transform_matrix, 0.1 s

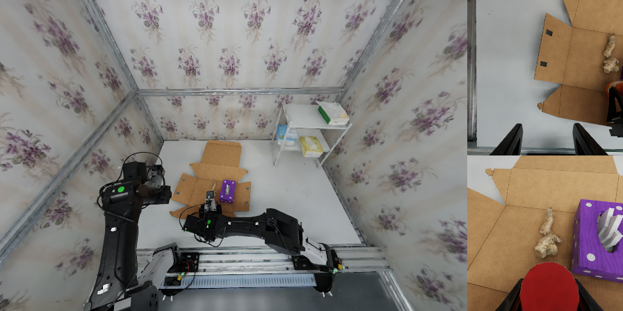R 238 159 61, 84 4 -53, 2 -100 -4, 48. L 218 346 205, 42 0 -91, 1 -100 1, 51. Camera -56 59 788, 64 -1 -77, -2 -100 1
right matrix: 0.535 0.024 0.844 0.238 -0.023 -0.999 0.043 0.159 0.844 -0.043 -0.534 0.061; gripper: 0.048
left matrix: 0.908 0.014 0.418 0.218 0.015 -1.000 0.000 0.346 0.418 0.006 -0.909 0.205; gripper: 0.051

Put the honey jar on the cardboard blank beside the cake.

right matrix: 0.500 0.006 0.866 0.247 0.005 -1.000 0.004 0.149 0.866 0.003 -0.500 0.048; gripper: 0.043
left matrix: 0.909 0.008 0.417 0.219 0.010 -1.000 -0.002 0.346 0.417 0.006 -0.909 0.203
